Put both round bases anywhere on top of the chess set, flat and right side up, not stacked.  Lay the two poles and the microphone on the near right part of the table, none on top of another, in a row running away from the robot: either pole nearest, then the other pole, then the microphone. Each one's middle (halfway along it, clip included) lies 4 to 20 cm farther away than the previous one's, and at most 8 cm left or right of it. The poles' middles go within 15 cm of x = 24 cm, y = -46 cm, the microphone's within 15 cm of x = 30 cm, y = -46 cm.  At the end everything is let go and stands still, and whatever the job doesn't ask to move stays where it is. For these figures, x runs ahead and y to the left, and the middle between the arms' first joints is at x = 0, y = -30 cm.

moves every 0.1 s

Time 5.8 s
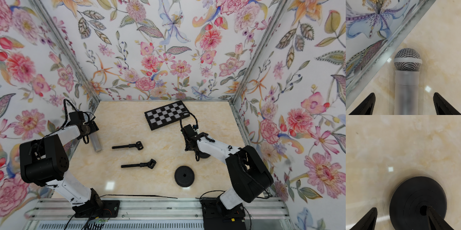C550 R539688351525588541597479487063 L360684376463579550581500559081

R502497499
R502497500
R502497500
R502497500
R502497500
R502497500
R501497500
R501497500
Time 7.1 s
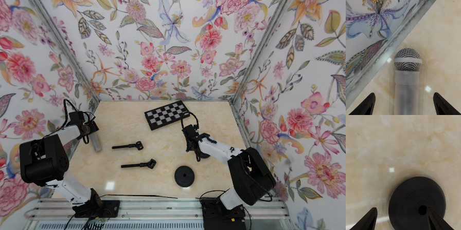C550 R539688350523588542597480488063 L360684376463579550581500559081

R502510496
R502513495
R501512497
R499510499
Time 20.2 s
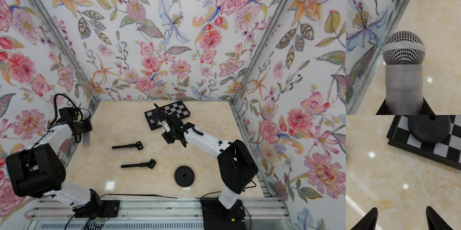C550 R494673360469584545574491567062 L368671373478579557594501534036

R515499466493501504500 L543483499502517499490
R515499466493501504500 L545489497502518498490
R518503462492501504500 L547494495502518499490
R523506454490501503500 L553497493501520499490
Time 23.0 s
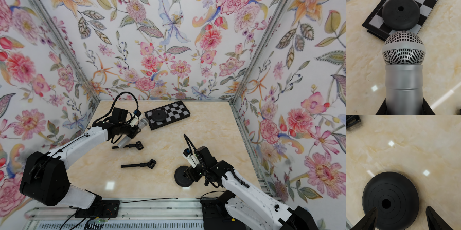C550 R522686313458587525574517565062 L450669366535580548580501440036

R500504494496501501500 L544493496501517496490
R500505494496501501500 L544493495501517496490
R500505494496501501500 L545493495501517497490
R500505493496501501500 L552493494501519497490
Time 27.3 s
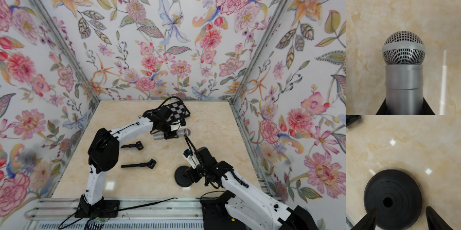C550 R522687311457588522574520564061 L508679362559581509515500401036

L512495490498505495490
L510496492499505496490
L509496494499504496490
L508496495499504496490
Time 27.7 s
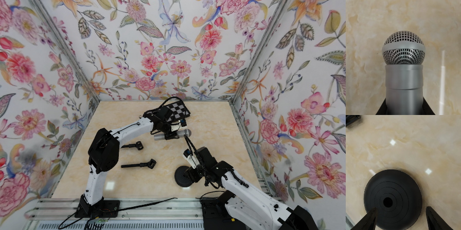C550 R522687311457588522574520564061 L509679361560580507514499401036

L508496495499504496490
L508496495500503497490
L507497495500503497490
L507497496500503497490
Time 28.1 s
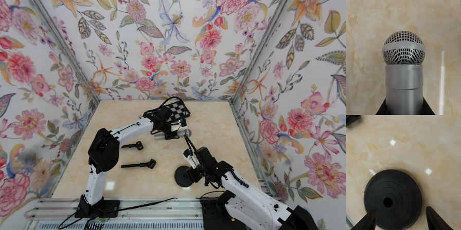C550 R522687311457588522574520564061 L509679360560580507514498401036

L507497496500503497490
L507497495499503497490
L507497495499503497490
L509512493499507497490
L511527491499511496490
L511527491499511496490
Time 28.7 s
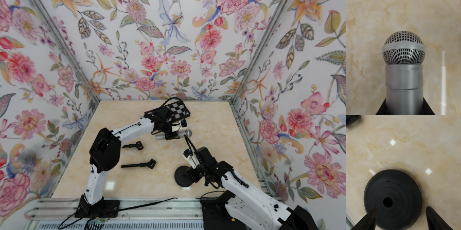C550 R522687311457588522574520564061 L511682361561579506510499401036

L508533489498512497490
L506533489498512497490
L506528491499511496490
L505527492499508496490
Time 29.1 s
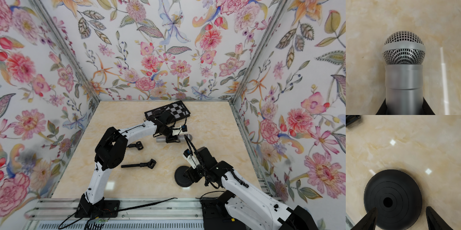C550 R522687311457588522574520564061 L512691359562579500502499400036

L504524491498506497490
L504521492498505497490
L504516493498504497490
L504513492498503497490
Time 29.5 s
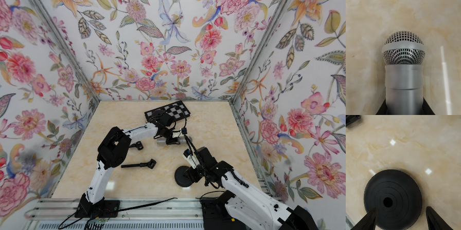C550 R522687311457588522574520564061 L512696359562578500501499400036

L503509492498503497524
L502507491498503498524
L501505491497503499522
L500504490496503499500
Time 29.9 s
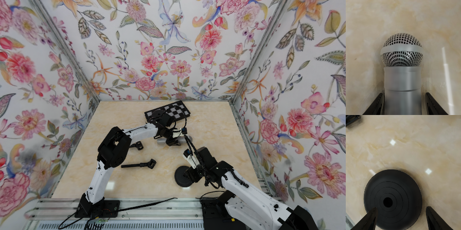C550 R522687311457588522574520564061 L513696360564577501500501400058

L499490490496503500500
L499475490496503500500
L500472490496503500500
L497460491498502501500
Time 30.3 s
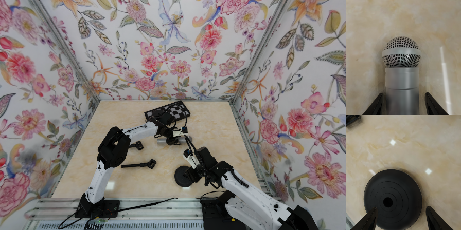C550 R522687311457588522574520564061 L513694360562578499500499400058

L493453490498501503500
L490444490498500505500
L477447491500500507500
L464457489500499509500
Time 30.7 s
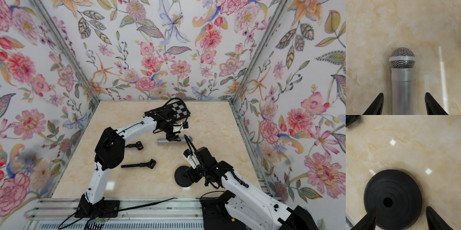C550 R522687311457588522574520564061 L511681359560580499500499400058

L453471485498499512500
L445484488497497513500
L441495488497497514500
L440501486497498514500
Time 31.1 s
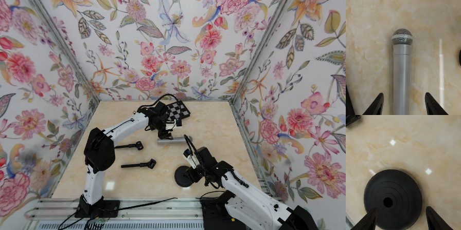C550 R522687311457588522574520564061 L498675359552585501504499400058

L457501487497499511500
L459498487498500510500
L457497487498500510500
L448497486498499512500
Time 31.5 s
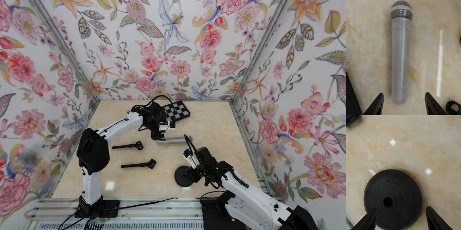C550 R522687311457588522574520564061 L486676357544590501506498400058

L458495489498499509500
R499502503 L457495488498499509500
R497504505 L456497486498499510500
R495506507 L448499483497499512500
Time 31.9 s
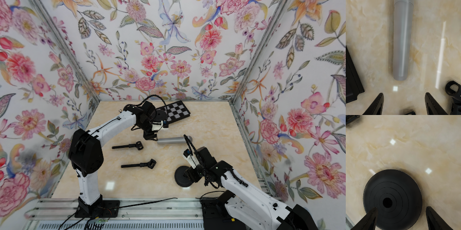C550 R521688311458588521575520563061 L475675357536593502508499400058

R495505507 L459497486497499509500
R496504506 L458496486497499509500
R497504505 L456497485497500510500
R498505504 L448499482496499512500
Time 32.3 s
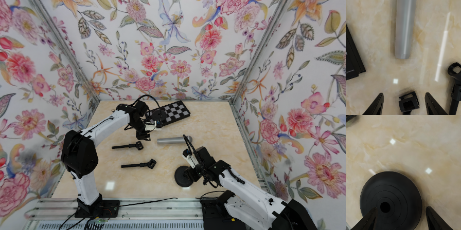C550 R521690312458588521575520563061 L463675357529596503511500401058

R498504504 L459498484497500510500
R499504503 L459497483497500510500
R499504503 L457498482496500510500
R500506501 L449498481495499511500
